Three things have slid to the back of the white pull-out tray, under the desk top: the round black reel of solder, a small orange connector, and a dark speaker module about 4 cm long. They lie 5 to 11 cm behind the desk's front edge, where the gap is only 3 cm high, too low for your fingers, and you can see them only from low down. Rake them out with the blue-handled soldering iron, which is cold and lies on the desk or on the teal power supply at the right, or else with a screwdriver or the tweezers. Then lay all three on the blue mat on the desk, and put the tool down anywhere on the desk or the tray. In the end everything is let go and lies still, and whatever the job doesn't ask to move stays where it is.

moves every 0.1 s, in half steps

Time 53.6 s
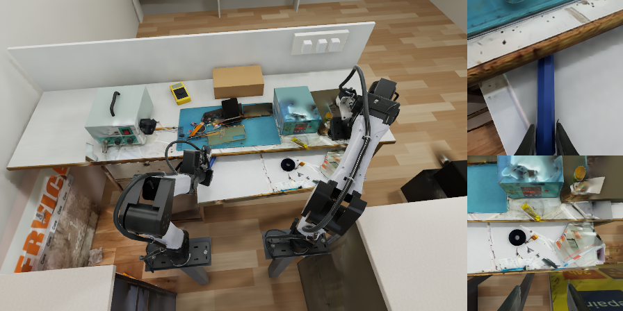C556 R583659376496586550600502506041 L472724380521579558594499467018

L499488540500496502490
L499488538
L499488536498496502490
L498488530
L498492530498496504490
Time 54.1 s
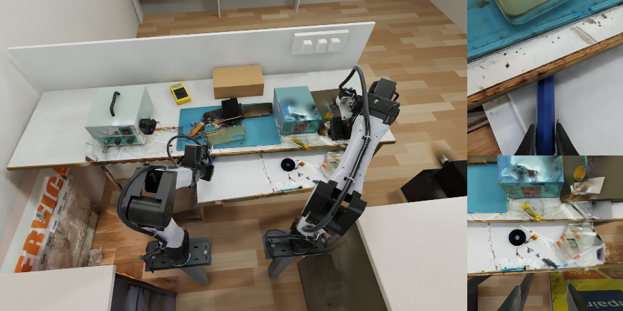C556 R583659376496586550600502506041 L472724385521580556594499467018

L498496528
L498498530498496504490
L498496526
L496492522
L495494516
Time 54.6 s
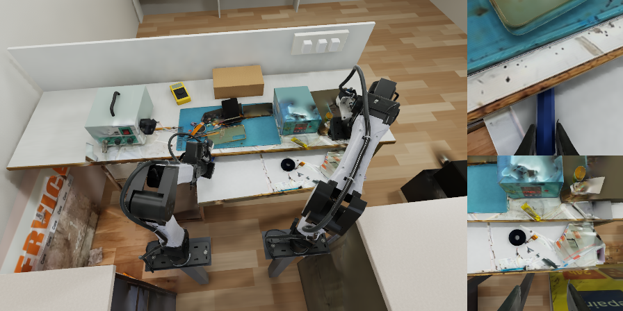C556 R583659376496586550600502506041 L473725387520581555594499467018

L495494514
L495494514
L495494514
L497494512
L497494508
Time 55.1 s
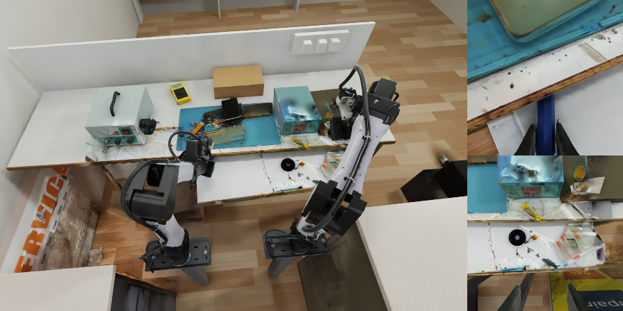C556 R583659376496586550600502506041 L472724388519581555595500468018

L500496504
hold
hold
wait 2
L508504499498502500490
L514510497498506500490
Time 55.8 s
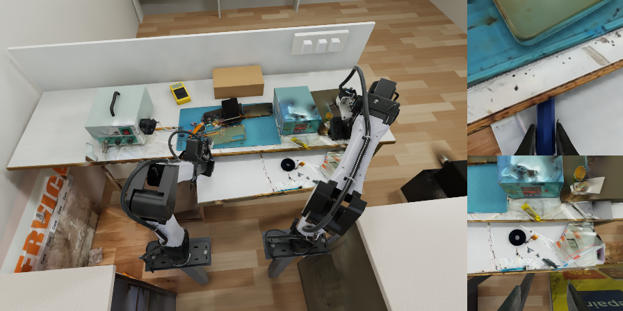C556 R583659376496586550600502506041 L472724389518581555595500468018

L531512492500512500490
L547510487500516500490
L562510480500520500490
L568510477498522500490
L568510473498524500490
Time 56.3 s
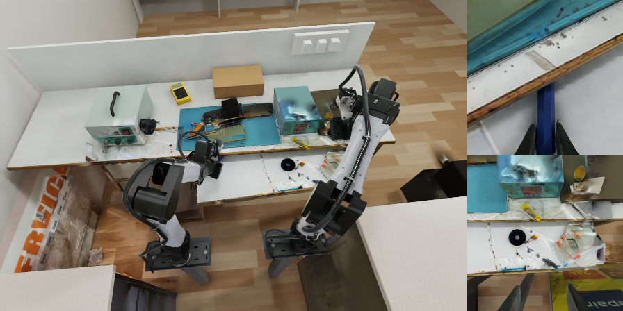C556 R583659376496586550600502506041 L482725386524581553591501458018

L566510471500524500490
L566508469500524500490
L567510465498524500490
L565510463498524500490
L563508462500524500490
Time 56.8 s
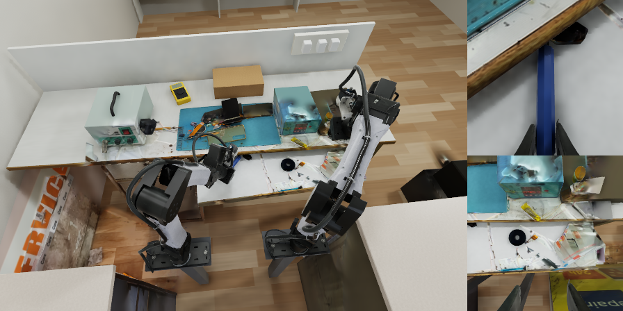C556 R583659376496586550600502506041 L496725381532581549583501444018

R494520504498490500500 L561508460500524500490
R489540509496480498500 L561510458500524500490
R483566515494468498500 L555510458500522500490
R477578518494458496500 L551510460500520500490
R477560514494464498500 L532510468498514500490
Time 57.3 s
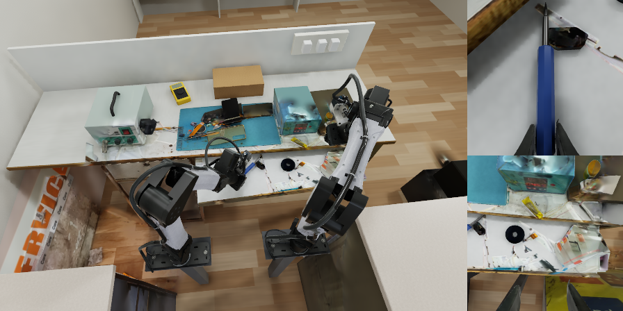C556 R582668378492588547598500518041 L508726374539581543574501433018

R473564516494460498500 L522510474498512500490
R474574522494458498500 L520508477500510500490
R475566516494464500500 L516508479500508500490
R475570516492462499500 L500496478500506498490
R473574518494458498500 L482486477502504496490
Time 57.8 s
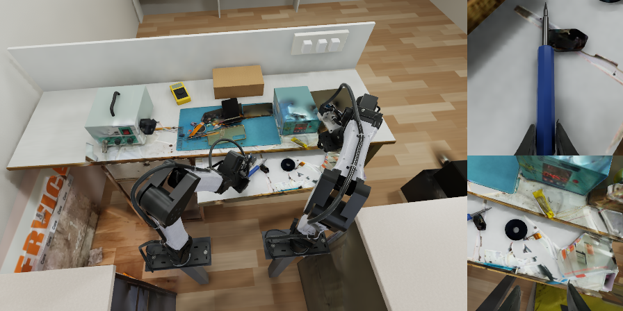C556 R579679381485589543593497538041 L510726371540581542571501430018

R475564516494464500500 L482486477
R473572514490462501500 L466478473504506494490
R473576518492458499500 L448474472507508492490
R473566514494464500500 L454482473505508492490
R473570510492462499500 L449490480505514492490
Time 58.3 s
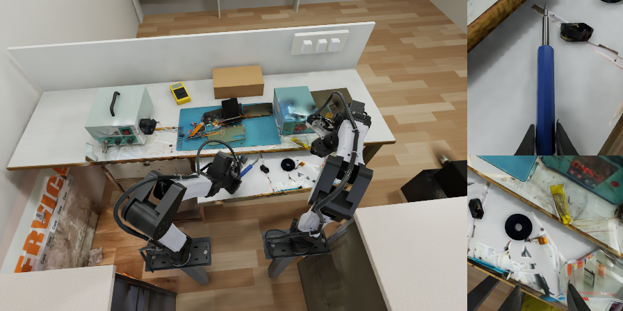C556 R576692384479591535583498556041 L503722370542579545572501431018

R473572514494458498500 L439502482505518492490
R473566512494464500500 L445506482504518494490
R473572508492468501500 L459504479505522492490
R479566511496474502500 L471502480507522492490
R479568509494476502500 L471502480507520492490
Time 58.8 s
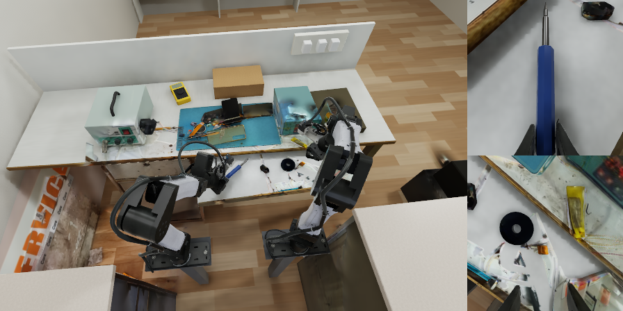C556 R574703387475592529571497570041 L490723370545578544570500429018

R478564502492480503500 L479500480507520492490
R480550503494484504500 L487498483507518492490
R482544501496488504500 L497502482505516492490
R484540501496490504500 L504510478502514494490
R484538499496492504500 L506514478502512494490
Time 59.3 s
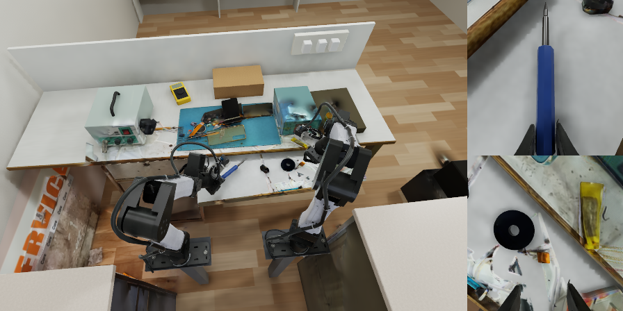C556 R574710388474593527567497574041 L487723370549575544567501426018

R484536499496494504500 L504518478500510494490
R484534499496494504500 L502524476496508496490
R484534499494494504500 L502524476496508496490
R484534497494496504500 L504522478498508496490
R484528497494496504500 L504516478498506496490
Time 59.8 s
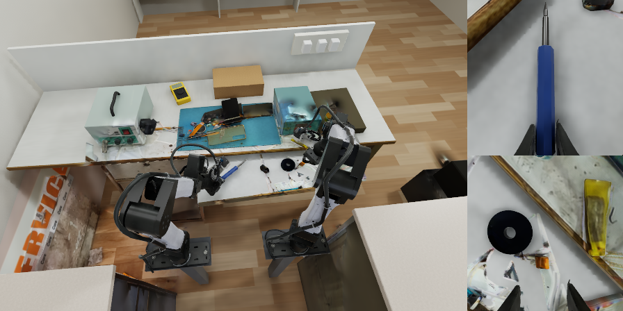C556 R573713389474593527566497575041 L487725370549575545566501425018

R484524495494496504500 L504514478496506496490
R486520495496496504500 L504512478496506496490
R486520495496496504500 L504510478496506496490
R486518495496496504500 L504510478498506496490
R488516497496496504500 L503510480498506496490
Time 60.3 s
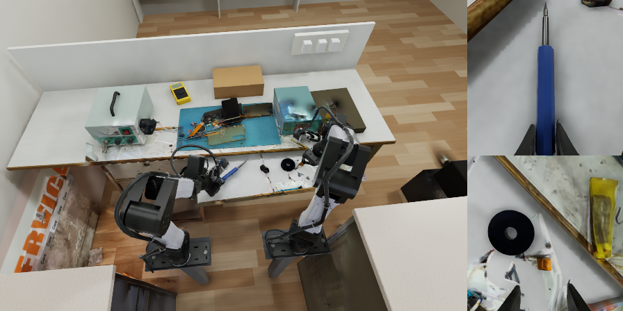C556 R573715388473593526566498575041 L487726369550575544566500425018

R488514497496496504500 L503506484498506496490
R492510497 L503502490
R494504500 L502500494
hold
hold
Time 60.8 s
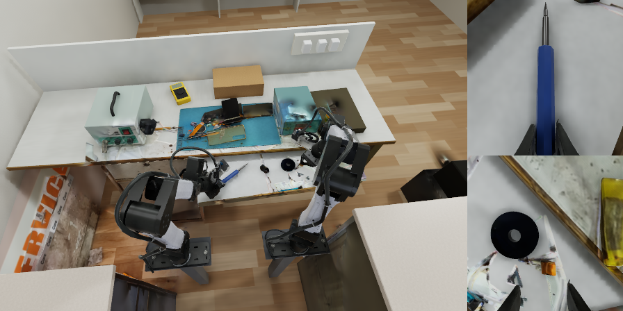C556 R572716388472593524565500576041 L487727367552574542564498423018

hold
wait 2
R502514504500496500500
R503526508500494500500
R503532508500492500500
R502524504500494500500
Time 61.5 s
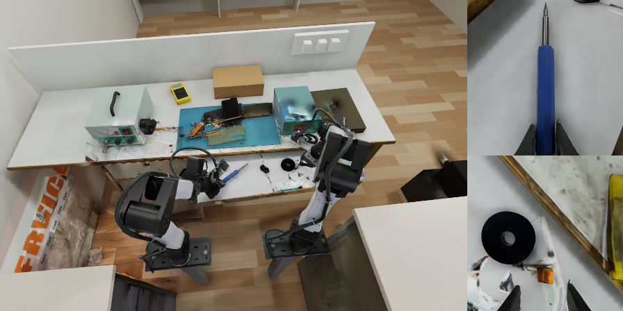C556 R572720389471593523563500578041 L487727367552574542564498423018

R500520500
R500518500
R500518498
R500518498
R500518498
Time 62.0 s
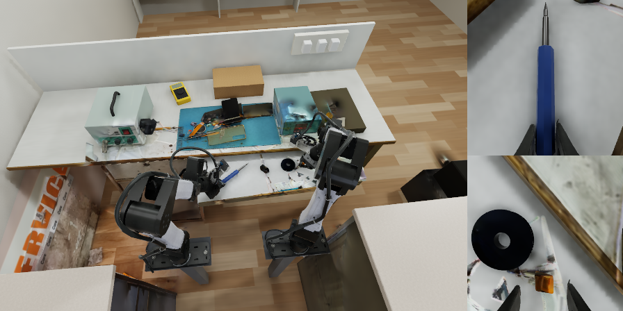C556 R572724390471593524562499579041 L487727367552574542564498423018

R500518498
R500512498
R500506498
hold
hold
hold
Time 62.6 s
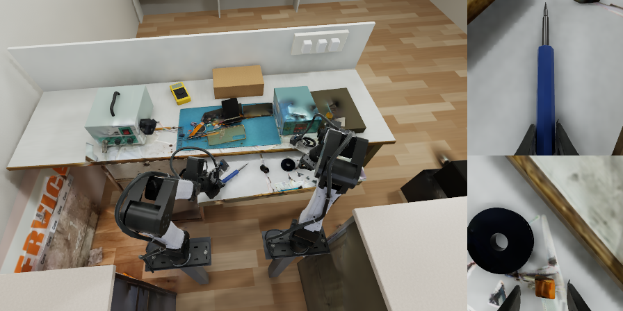C556 R572726390470593523562500579041 L487727367552574542564498423018

R500502498500500500460 L500500502500500500524
R500500500500500500460 L500500502500500500524
R502500500500500500482 L500500500500500500519
R502500500500500498487
R502500498500500498487
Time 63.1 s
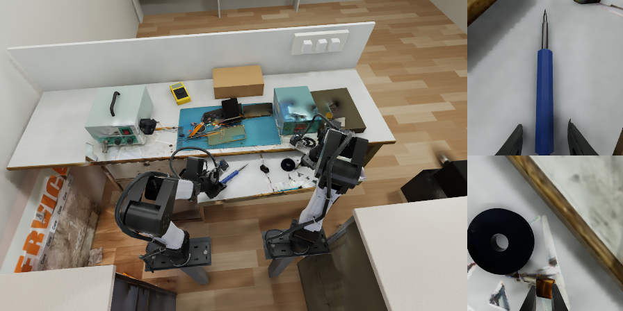C556 R572726390470592524561500579013 L487727367552574542564499423041

R502500498498500498487
R498474496 L500478500
R496446494 L500454500
R492400495 L487412509502494500500
R497354512510502495490 L476376524506488500500
R486348533519516491490 L443376534508474503500
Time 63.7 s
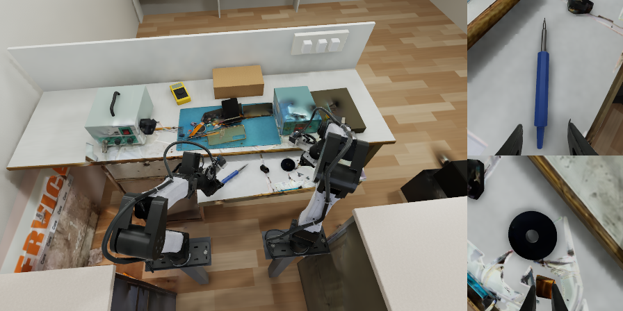C556 R568714386468593518560506580013 L484715365550577540567496426041

R467368538517532491490 L415392536504464506500
R456414527506542494490 L406422529499460508500
R462446521502548496490 L412438526497464510500
R472462520500550496490 L418444522497466510500
R474468522502550494490 L418444522497466508500
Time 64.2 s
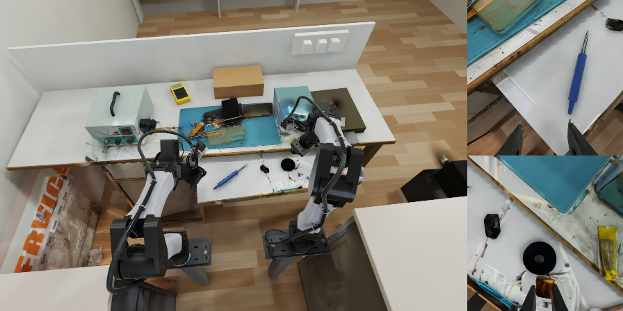C556 R558704391473593525573503568013 L467701369536580548583496444041

R472472520500552496490 L418442520499466508500
R475474516500552496490 L420442518499466508500
R469476518500556496490 L429448517497470508500
R462476521502562496490 L437454515497474508500
R456476527504566496490 L457470513498482506500
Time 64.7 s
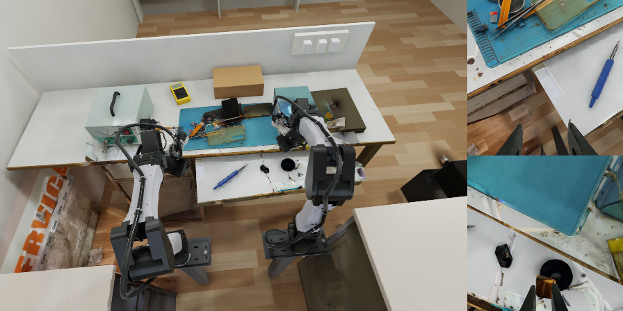C556 R547703394481594528588503548013 L453692371524581553592498461041

R456476529504570496490 L475486508498490504500
R453476539504568496490 L488496505496494504500
R450476553504566496490 L492498503496496502500
R460478555504558496490 L492498505
R462482557504546496490 L494498506
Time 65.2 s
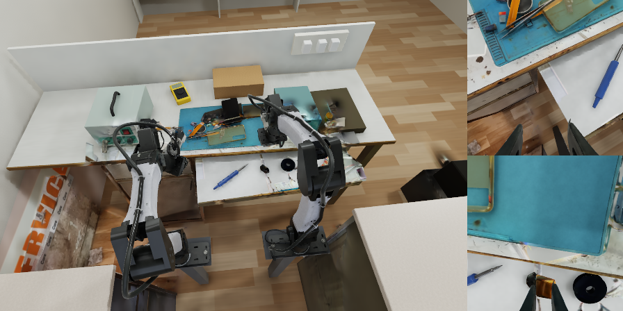C556 R532703400490595530598504520013 L452691372522582553593499463041

R460484559506536494490 L494498506
R453482565506528494490 L496498502
R468484548506522496490
R479494545506518496490
R487500541506516496490
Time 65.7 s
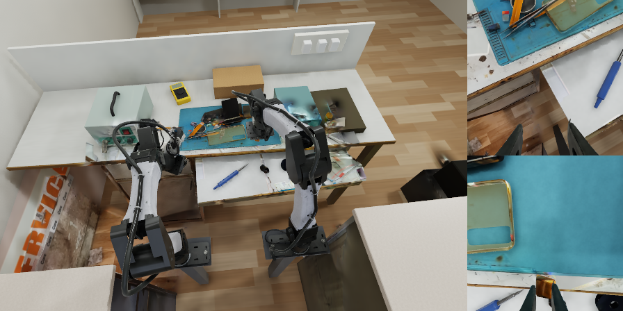C556 R522705408494595530599503510013 L451691372521583552593499464041

R485504541506512494490
R487504537508510495490
R494492534510510497490
R500490530510510497490
R504492526510508497490
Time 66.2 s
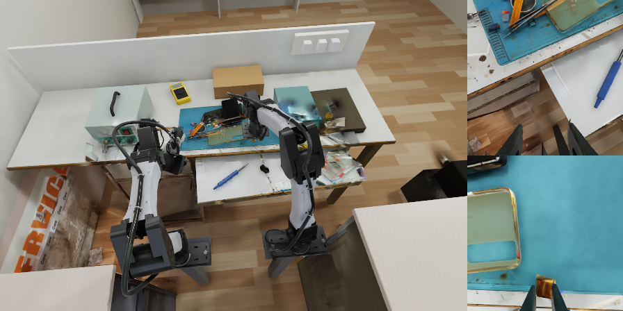C556 R519709411495595530600503509013 L451691372521583552593499464041

R506496525510508497490
R507500521508508495490
R509506515506508494490
R511514511504508494490
R512512507502506494490
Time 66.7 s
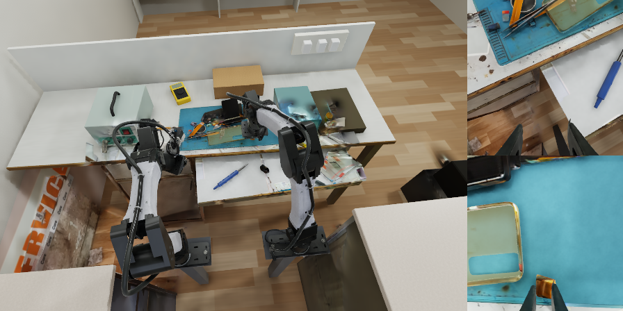C556 R518710413494594533600504508013 L451691372521583552593499464041

R514510503500506494490
R514504505502506494490
R514502505502506494490
R514500505502506494490
R512498505502506494490
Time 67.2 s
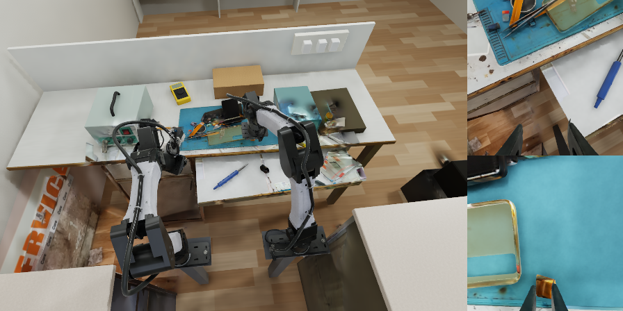C556 R519711413495594533600503508013 L451691372521583552593499464041

R512498505502506494490
R508498505502506496490
R506500502
hold
hold
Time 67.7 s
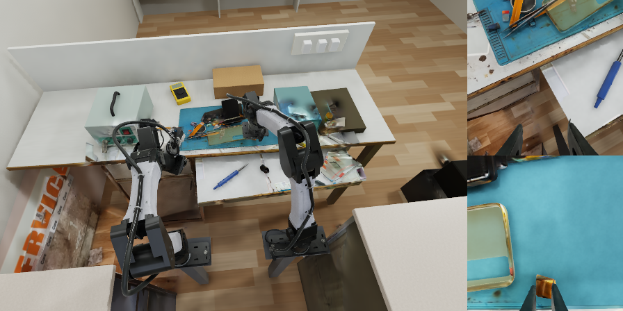C556 R520711414498594534600500505013 L451691372521583552593499464041

hold
hold
R498498500500500500519
R498498500498500500519
R500494500500500500515
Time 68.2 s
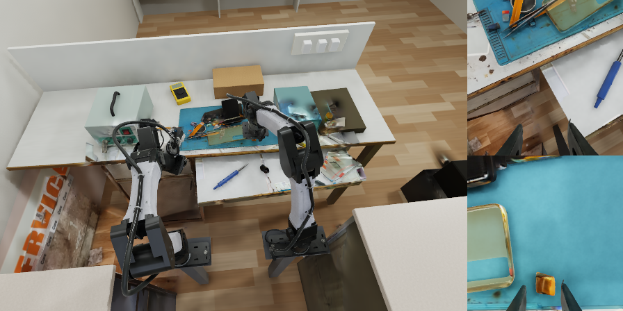C556 R520711414498594534600500505030 L451691372521583552593499464041

R498490500
R498476500
R498466500
R511438489
R522410480506498502500
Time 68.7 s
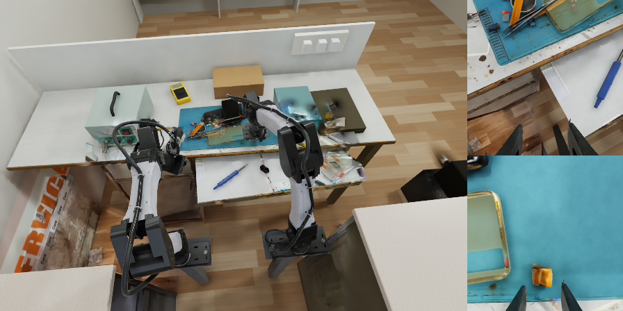C556 R521711410500596529600499505031 L451691372521583552593499464041

R539418465510498505500
R549424459516498507500
R562452446512498505500
R547474457508496505500
R549480461508494505521
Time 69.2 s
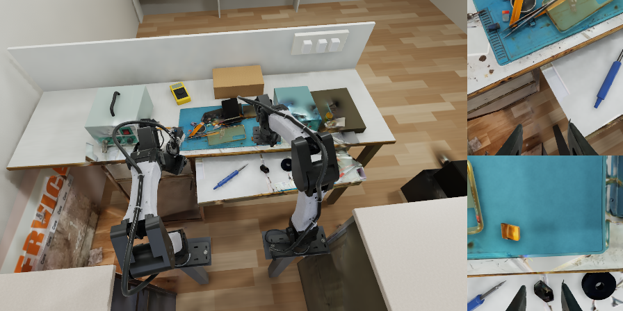C556 R531705401501595531600498503036 L451691372521583552593499464041

R557478462510494505521
R571474457510494505510
R552470470510494505500
R552472472510492505522
R556478470510490505522
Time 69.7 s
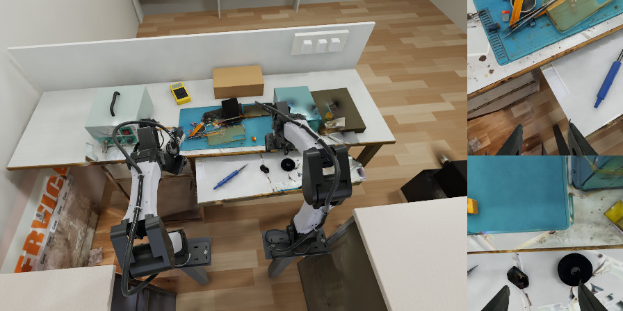C556 R544705393500595532600499502067 L451691372521583552593499464041

R571478465510492505511
R552476476512490505500
R535502486512488505509
R525532492510488505508
R525552488506490502500
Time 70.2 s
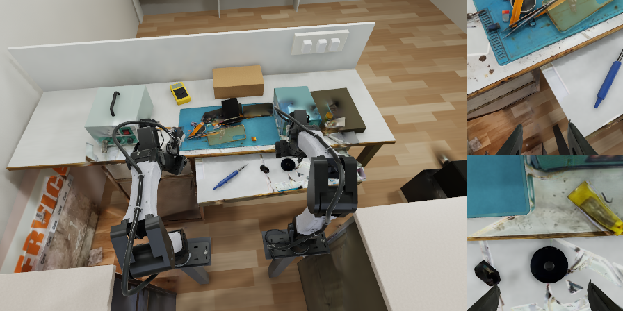C556 R555710389500593537600500502081 L451691372521583552593499464041

R515532489504492502500
R504530494502492504500
R500532502502492504500
R498540500500494504500
R498538496498494504500
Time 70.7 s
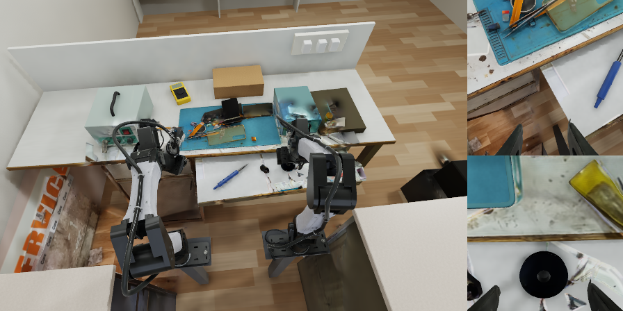C556 R557718389499593538600499504081 L451691372521583552593499464041

R498526498
R498520500
R498516498
R498516498
R498516498
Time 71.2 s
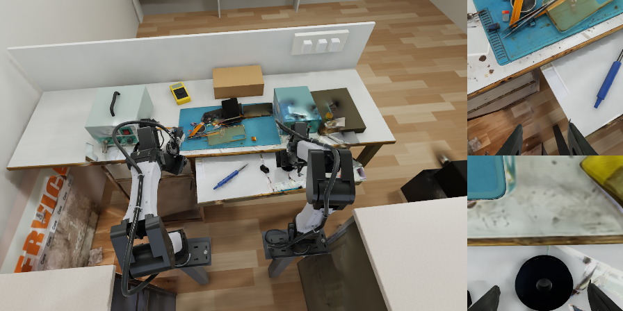C556 R557723389499593537600499504081 L451691372521583552593499464041

R498514500
R498514498
R498508498
hold
hold
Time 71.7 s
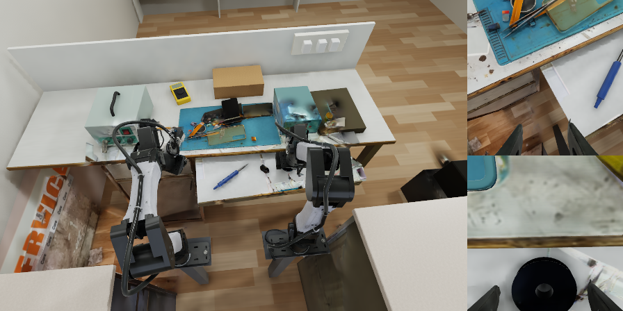C556 R557726389499593537600500504081 L451691372521583552593499464041

hold
hold
hold
hold
hold
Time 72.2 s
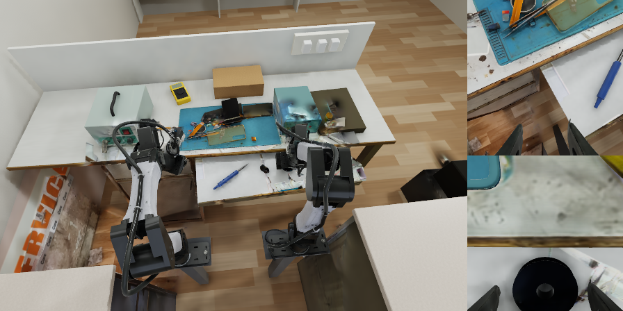C556 R556726389497593537600501506081 L451691372521583552593499464041

hold
hold
R502496502502502500460
R502498502502502500460
R502498502502502500460
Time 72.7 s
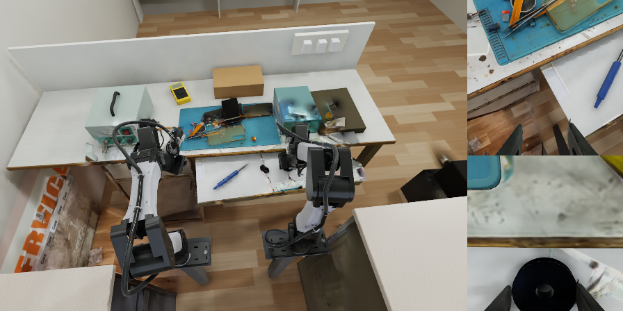C556 R556726389496593537600501506058 L451691372521583552593499464041

R500496500500502500460
R500496500500502500460
R500496500500500500460
R500472498
R498446496
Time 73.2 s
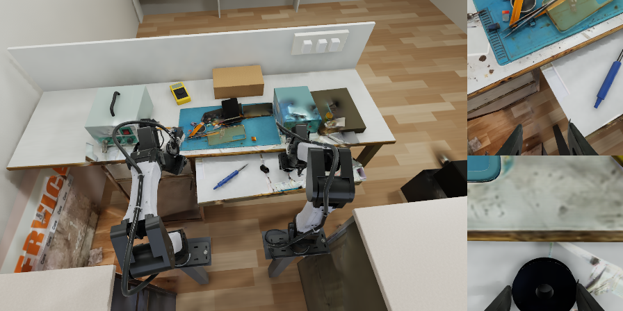C556 R556725386496594534600502506058 L451691372521583552593499464041

R496402502
R493362520512500499490
R469358542516500499490
R446372556512502499490
R429420561506502498490
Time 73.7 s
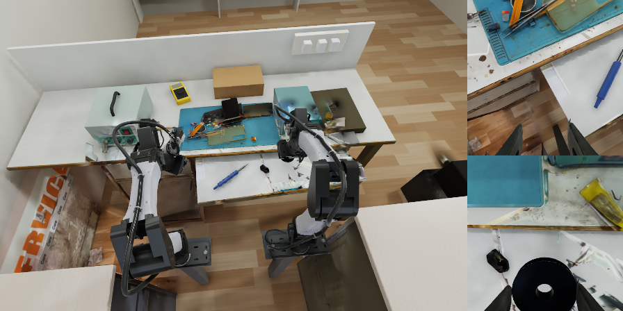C556 R551703389495593536600503508058 L451691372521583552593499464041

R429460565
R434494559496506498490
R441502564492508495490
R446496576496508496490
R450494583500506496490
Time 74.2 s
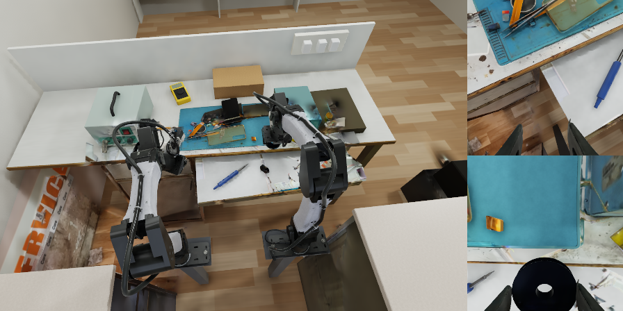C556 R538701402495594534600503508058 L451691372521583552593499464041

R458496583500506496490
R466500586
R470500588
R470502588
R468504588
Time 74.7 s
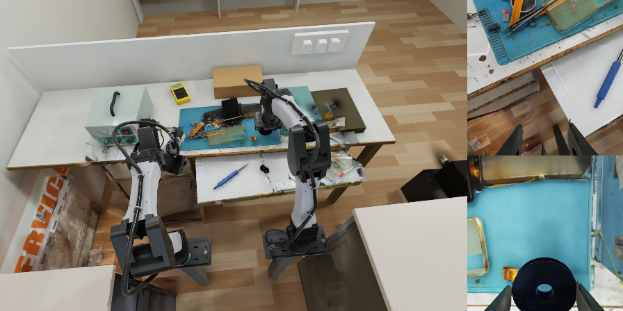C556 R532701419496594533600502506058 L451691372521583552593499464041

R468504584
R476506560
R479516547
R481524537
R481532535
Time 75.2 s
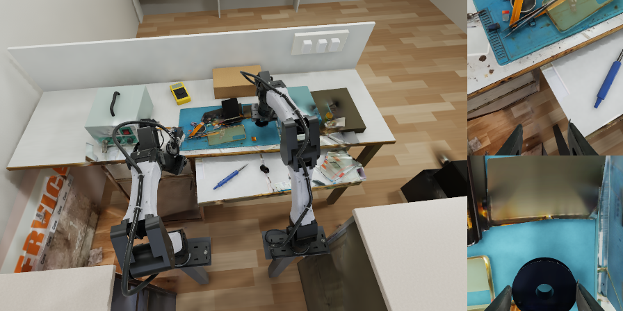C556 R529703430496594534600502505058 L451691372521583552593499464041

R482532531
R484522523
R485518517
R487518513
R487522513
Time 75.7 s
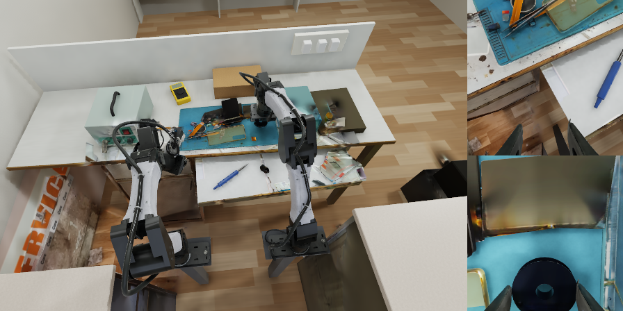C556 R529706433496594534600502505058 L451691372521583552593499464041

R487528509
R490536505
R490542501
R490542497494500496490
R490536495494500496490
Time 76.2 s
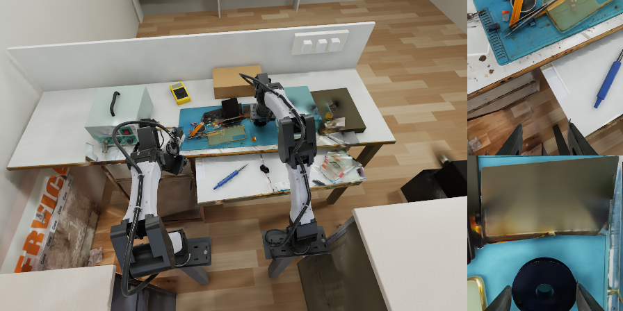C556 R528707434496593535600503505058 L451691372521583552593499464041

R490530497496500496490
R490528497
R490526497
R490524497
R492520497
